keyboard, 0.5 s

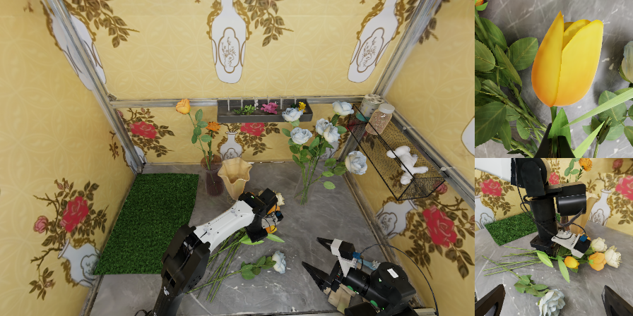R 227 634 220, -74 18 64, 66 5 75, 94. L 67 792 345, 10 99 4, 38 0 -93, 4. Camera 877, 0 72 70, 100 0 0

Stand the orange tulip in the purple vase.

L> a40 r124 w20 i12 q7 l10 x4
